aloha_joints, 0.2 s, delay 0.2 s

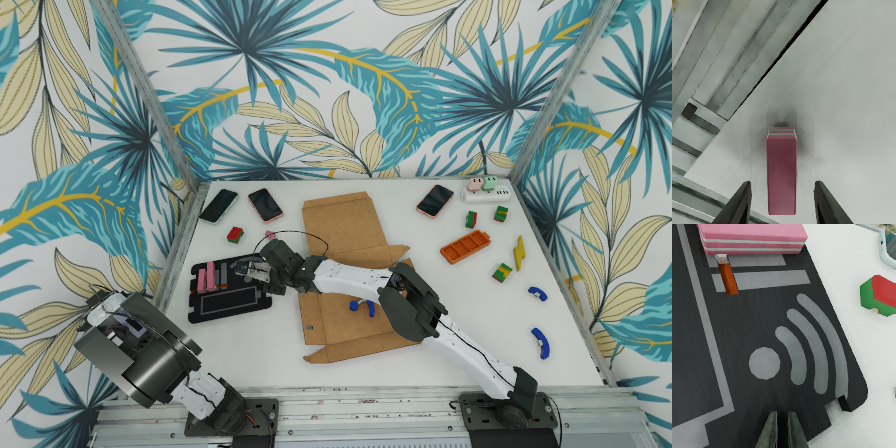R joints 59 153 127 -15 0 -31, 353 281 26, 38 64 -67, 92 -15 37, 6. L joints 54 87 46 -49 1 14, 136 492 33, -1 -1 -100, 65 -76 0, 41. Camera -128 65 859, 62 0 -78, -2 -100 -2
[0.949, 1.525, 0.812, -0.862, 0.017, 0.245, 0.44, 1.029, 2.675, 2.219, -0.265, 0.006, -0.549, 0.07]

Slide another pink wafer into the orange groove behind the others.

[0.950, 1.528, 0.812, -0.865, 0.021, 0.251, 0.26, 1.029, 2.675, 2.219, -0.265, 0.006, -0.549, 0.06]
